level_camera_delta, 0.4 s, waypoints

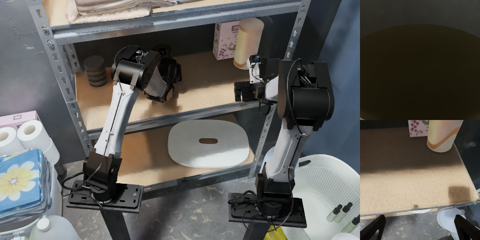R 245 739 819, -12 63 77, 99 0 15, 94. L -70 802 1022, -12 26 96, 99 0 12, 91. Camera 823, 0 74 67, 100 0 0

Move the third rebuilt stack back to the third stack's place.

R500500500500500500501 L508444425501500501499
